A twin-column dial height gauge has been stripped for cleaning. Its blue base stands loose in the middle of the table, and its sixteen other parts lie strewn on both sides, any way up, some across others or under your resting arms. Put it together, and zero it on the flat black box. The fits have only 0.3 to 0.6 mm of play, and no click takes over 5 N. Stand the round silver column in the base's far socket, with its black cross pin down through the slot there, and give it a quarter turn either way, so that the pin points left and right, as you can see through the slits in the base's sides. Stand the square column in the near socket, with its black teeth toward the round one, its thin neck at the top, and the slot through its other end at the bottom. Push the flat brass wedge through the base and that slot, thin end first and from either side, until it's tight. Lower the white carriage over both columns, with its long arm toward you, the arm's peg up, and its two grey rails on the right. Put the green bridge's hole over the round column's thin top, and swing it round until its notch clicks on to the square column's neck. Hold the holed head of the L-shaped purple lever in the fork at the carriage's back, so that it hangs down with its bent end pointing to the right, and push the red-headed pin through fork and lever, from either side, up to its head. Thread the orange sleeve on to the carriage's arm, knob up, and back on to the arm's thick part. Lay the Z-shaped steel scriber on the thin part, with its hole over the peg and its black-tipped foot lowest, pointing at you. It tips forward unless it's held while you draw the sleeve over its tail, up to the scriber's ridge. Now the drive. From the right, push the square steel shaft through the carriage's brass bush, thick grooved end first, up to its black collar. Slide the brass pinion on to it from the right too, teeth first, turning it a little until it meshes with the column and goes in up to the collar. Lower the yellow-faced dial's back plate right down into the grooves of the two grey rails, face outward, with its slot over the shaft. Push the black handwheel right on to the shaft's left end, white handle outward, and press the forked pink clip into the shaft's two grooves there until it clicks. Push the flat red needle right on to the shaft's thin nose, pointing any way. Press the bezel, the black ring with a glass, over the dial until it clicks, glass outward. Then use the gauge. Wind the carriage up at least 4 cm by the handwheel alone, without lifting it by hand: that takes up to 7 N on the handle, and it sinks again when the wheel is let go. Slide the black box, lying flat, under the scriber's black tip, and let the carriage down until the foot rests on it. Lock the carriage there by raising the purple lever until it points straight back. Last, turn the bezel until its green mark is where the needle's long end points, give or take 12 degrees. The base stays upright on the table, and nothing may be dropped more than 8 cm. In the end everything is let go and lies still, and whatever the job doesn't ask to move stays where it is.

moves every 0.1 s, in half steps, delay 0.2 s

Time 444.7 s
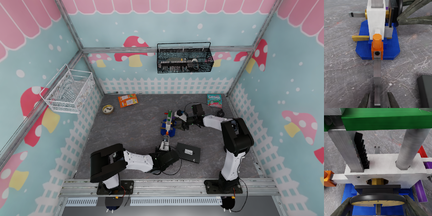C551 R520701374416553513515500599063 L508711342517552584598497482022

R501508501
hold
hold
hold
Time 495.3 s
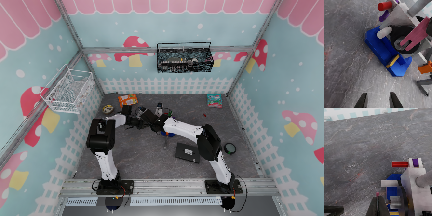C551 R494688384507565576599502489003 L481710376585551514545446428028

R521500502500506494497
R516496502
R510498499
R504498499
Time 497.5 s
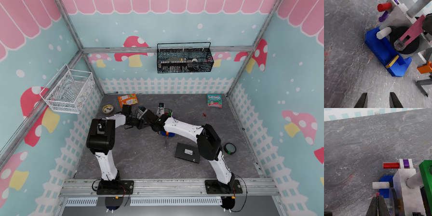C551 R498689385513564576599498485003 L481709376585551514545447428028

R506516497
R506516497
R506516497
R506516497
R506516497
R506516497
R504512499
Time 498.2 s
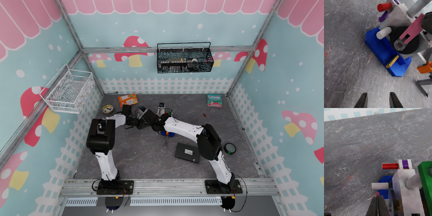C551 R499690385513565575599498484003 L481709376585551514545447428028

R501504501
R503502500
hold
hold
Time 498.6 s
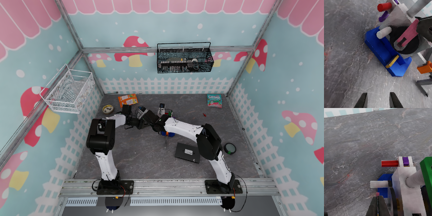C551 R499691385513566574599499484003 L481709376585551514545447428028

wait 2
R499498496
R497500494
R496502493503500497497
R496502493
R497502494
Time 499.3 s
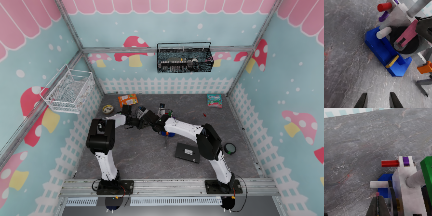C551 R499691385512566574599499484003 L481709376585551514545447428028

R500502497
R500502497
R499502496
R500502497
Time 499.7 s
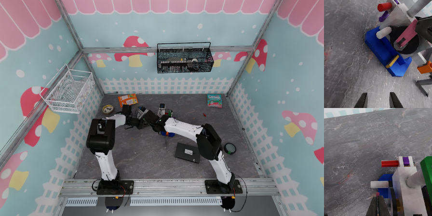C551 R499692385513565575599499484003 L481709376585551514545447428028

R500502497
hold
hold
hold
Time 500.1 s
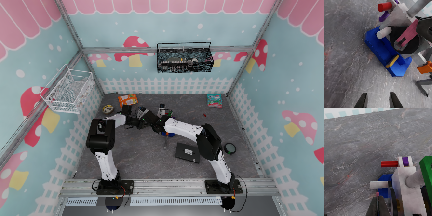C551 R499691385513565575599499484003 L481709376585551514545447428028

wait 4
R500506500
R500506500
R499508499
R499510499
R499510499
R500508500
R500508500
R500508500
R500508500
R500508500
R500506503
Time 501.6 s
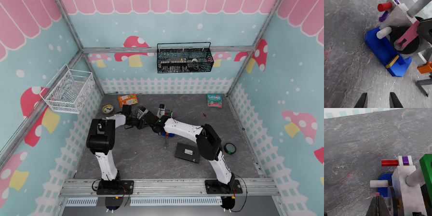C551 R499692384513564575599498484003 L481709376585551514545447428028

R500504503
R500504503
R500504503
R500504503
R500504503
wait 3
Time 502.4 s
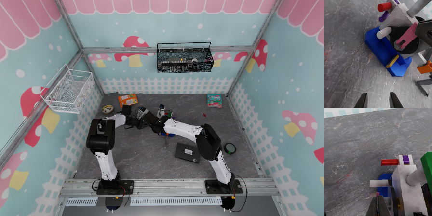C551 R499692384514564575599498484003 L481709376585551514545447428028

hold
R499504499
R499510499
R497514497
R499518499499498501497
R499522496
R499526496
R496518496
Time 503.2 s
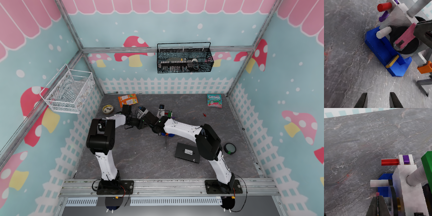C551 R499694384514564576599498484003 L481709376585551514545447428028

R497514497
R497512497
R497510497
R497510497
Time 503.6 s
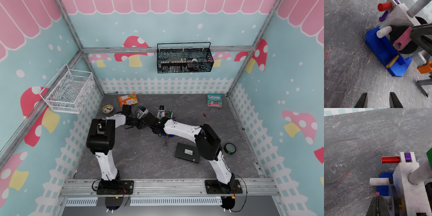C551 R499695384513564576599498484003 L481709376585551514545447428028

R497510497
R497510497
R497508497
R499506499
R499506499
hold
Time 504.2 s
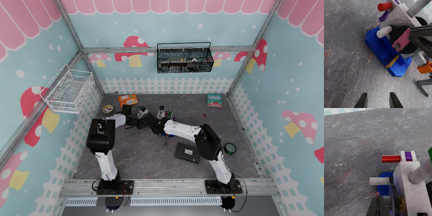C551 R499695384513564576599499484003 L481709376585551514545447428028

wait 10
R499502499499500501514
R499500499499500501513
R496480479499500501510
R494448462
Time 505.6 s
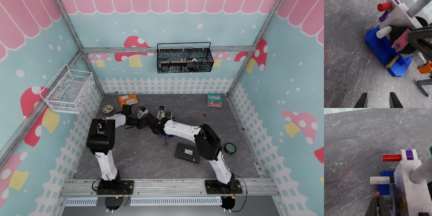C551 R498697383512566574599499485015 L481709376585551514545447428028

R487398469507502502500
R478352482510502505500
R482354501514504509500
R508354512510506505500
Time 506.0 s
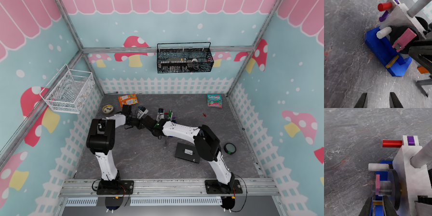C551 R496693379512569572599496487015 L481709376585551514545447428028

R534370509502506493500
R556384524495502489500
R575410536489500486500
R595452539482496478500
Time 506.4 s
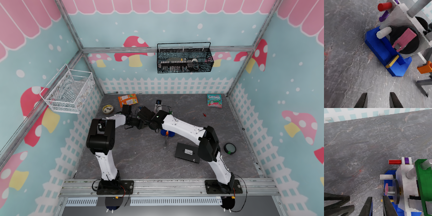C551 R493672381508567574599502487015 L481709376585551514545447428028

R598474542478492480500
R585480541479488484500
R578480539481484488500
R575478539483482491500
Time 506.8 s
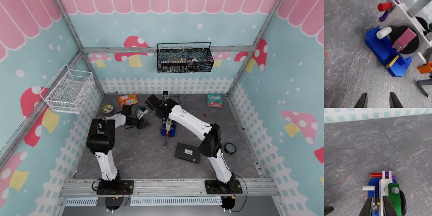C551 R508673389515576564599490488015 L481709376585551514545447428028

R574480537486480494500
R575480536487480495500
R575478533489478500506
R573466536493478504506
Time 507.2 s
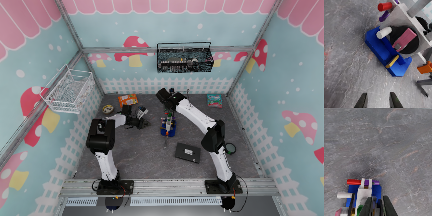C551 R521680395517584552598482497015 L481709376585551514545447428028

R571460535497478506500
R571458535500476508500
R571460532500474508500
R571460532503474509500
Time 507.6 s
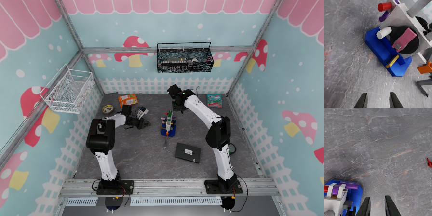C551 R534685400513590542598483506020 L481709376585551514545447428028

R571460532505474511507
R571460526507472510507
R571458526508472512500
R573454525512470513500
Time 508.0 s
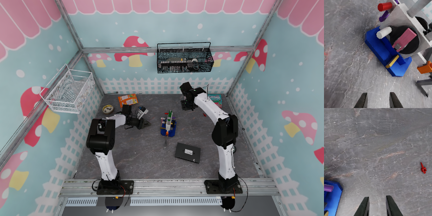C551 R547689403506594534598487517027 L481709376585551514545447428028

R573454522515470513500
R573454519517470512500
R572454520519468512508
R570456519522468512508
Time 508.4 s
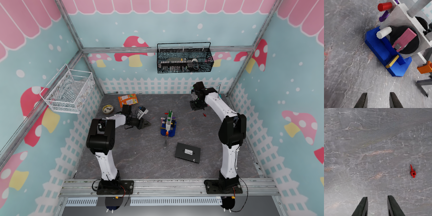C551 R562693404498595530596494526027 L481709376585551514545447428028

R572458515522468512505
R572464515525468512500
R567468516529468511500
R565474516531468509500
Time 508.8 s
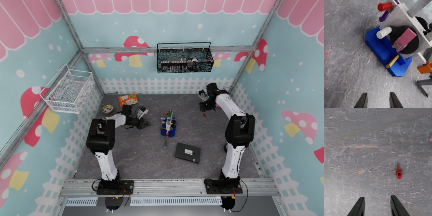C551 R575696404488595529593501537034 L481709376585551514545447428028

R549490520532472508500
R535502525532476505500
R523508528531480504500
R513486531530484502500
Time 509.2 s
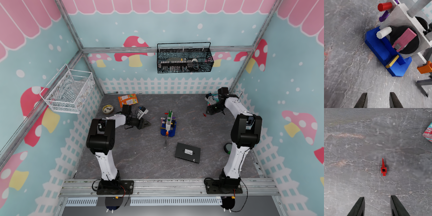C551 R586704402479593530589505545034 L481709376585551514545447428028

R503484535528488501500
R499490534524492499500
R496502525518496499500
R498502524516496499500
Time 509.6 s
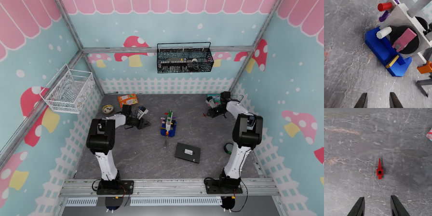C551 R587708403475590535586504551034 L481709376585551514545447428028

R498500524514498498500
R498500524513498499500
R498500521511498497500
R499500520510498499500
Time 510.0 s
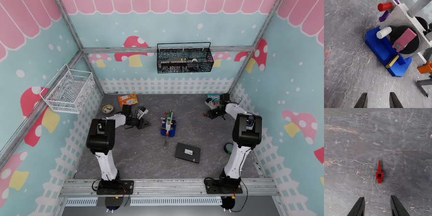C551 R587711403475589537586503551034 L481709376585551514545447428028

R498500518510498499500
R498498518510498499500
R498494518510498499500
R498488518510498499500
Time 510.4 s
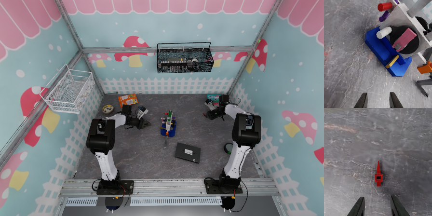C551 R587714404475589537586503551034 L481709376585551514545447428028

R498484518510498499500
R498482516509498497500
R497482514507498499500
R497484514507498499500
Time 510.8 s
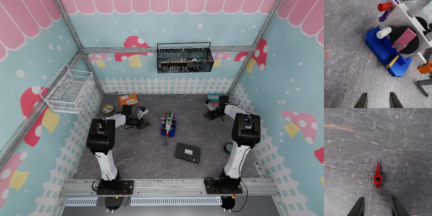C551 R587715404475589538586502551034 L481709376585551514545447428028

R498484513507498499500
R498484513507498499500
R497486511507500499500
R497486508
R498488507
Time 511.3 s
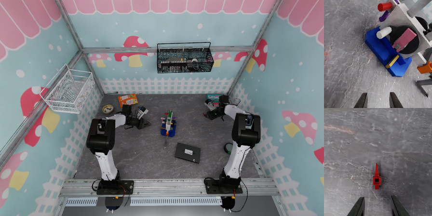C551 R587714405475589539586501552034 L481709376585551514545447428028

R500490503
R501490501
R501490501
R501490501
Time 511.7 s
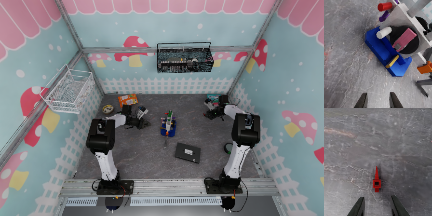C551 R586714405475588540585500552034 L481709376585551514545447428028

R501492501
R501492501
R501492501
R501492501
R501492501
R501494501
R501498499
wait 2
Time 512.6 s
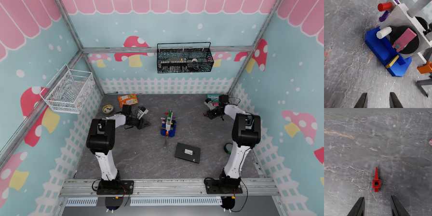C551 R586713406475588541585500552034 L481709376585551514545447428028

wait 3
R496514504
R493522507
R490526510
R490532510497500500500
R491540508
R494546508494502500500
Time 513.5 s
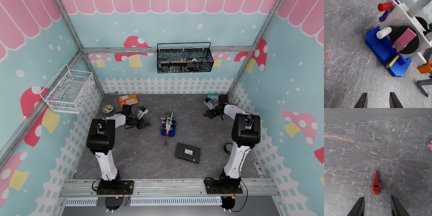C551 R585712407476587543586498552034 L481709376585551514545447428028

R494550508492502500500
R494554508492502500500
R497550508492500500500
R498542507
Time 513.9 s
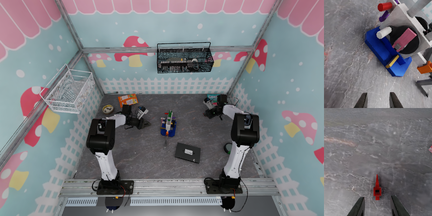C551 R584714408476587543586498551034 L481709376585551514545447428028

R500534506
R500532506
R500532503
R500532503
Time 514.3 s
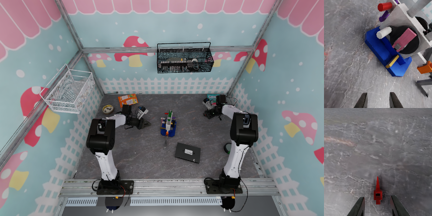C551 R584715408476587542586499551034 L481709376585551514545447428028

R500530500
R499520499
R499506501
hold
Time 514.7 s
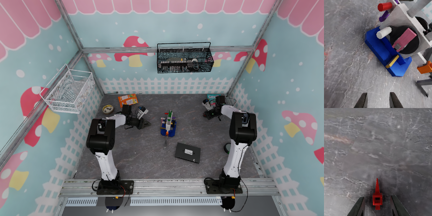C551 R584720409476588540586500551035 L481709376585551514545447428028

hold
hold
R500500500500500500465
R500500500500500500465
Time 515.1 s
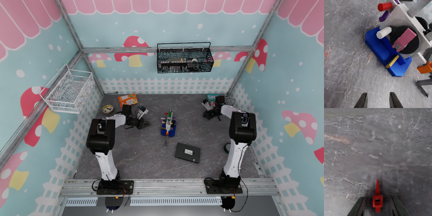C551 R584719409476588540586500551035 L481709376585551514545447428028

R500502500500500500484
R500500500500500500489
R500500500500500500489
R500500500500500500489
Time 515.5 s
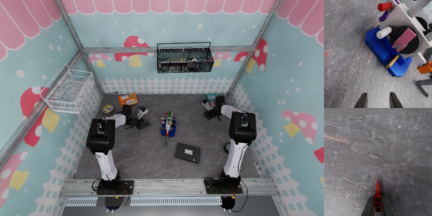C551 R584719409476588541586500551011 L481709376585551514545447428028

R500478500
R501456499
R503428494506498500490
R505408487511494500490
R503408456517484500490
R499408432523474501490
R495436433518476502490
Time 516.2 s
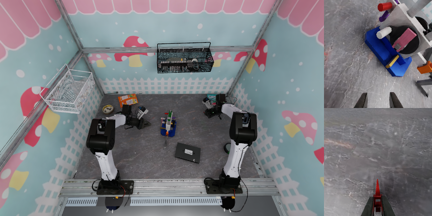C551 R584712409476587543585497553012 L481709376585551514545447428028

R498474433510478502490
R495502433504478502490
R494516423499480501490
R494514421499480501490
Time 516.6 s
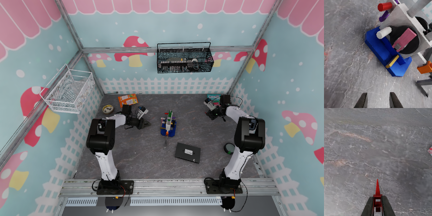C551 R583708398472585544579495561012 L481709376585551514545447428028

R495506431501482501490
R495504439501484501490
R497496459503488503490
R497496465503490503490
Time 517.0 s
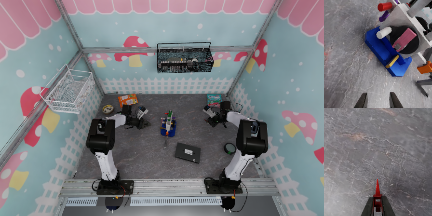C551 R582714387469588537574498568012 L481709376585551514545447428028

R498494466503492503490
R498496460500492503490
R498494463500494503490
R498492469501494504490
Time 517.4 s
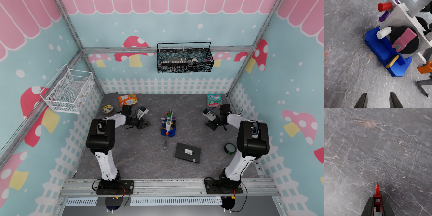C551 R581716382468588534571498570012 L481709376585551514545447428028

R498494469501496504490
R498492469501496504490
R497492470501496504490
R498490474501496504490
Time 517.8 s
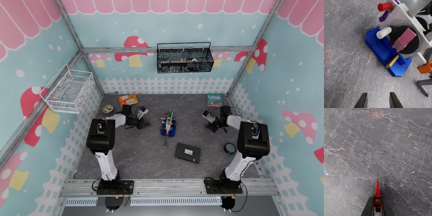C551 R581718379468589532570499572012 L481709376585551514545447428028

R499488479501496504490
R499486482503496506490
R499486484503498506490
R498486483
